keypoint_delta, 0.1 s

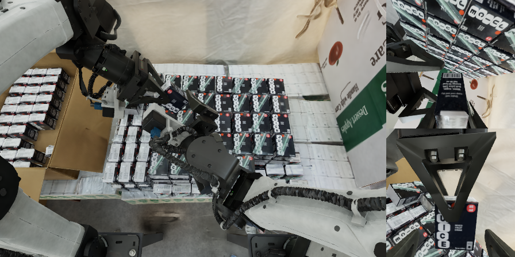R -39 391 239, -39 11 91, 70 -61 37, 82. L -68 373 262, 73 68 -10, -18 33 93, 33. Camera 631, -1 90 43, 100 1 0

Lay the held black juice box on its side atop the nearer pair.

R493500508497495501508494502 L500500500501498495499502505
